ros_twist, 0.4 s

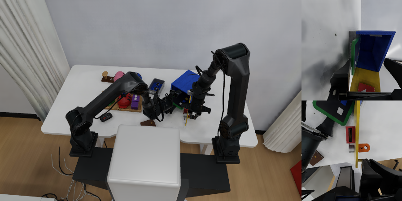R 201 -200 111, 1 1 -100, -21 -98 -1, 14. L 358 -121 72, 71 -65 -27, 21 -17 96, 95. Camera -478 -11 983, 67 3 -74, 5 -100 0

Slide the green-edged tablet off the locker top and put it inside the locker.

right_twist: {linear: {x: 0.000, y: 0.000, z: 0.000}, angular: {x: 0.00, y: 0.00, z: 0.00}}
right_gripper: {position: 0.007}
left_twist: {linear: {x: 0.001, y: 0.000, z: -0.001}, angular: {x: 0.00, y: 0.00, z: -0.01}}
left_gripper: {position: 0.096}
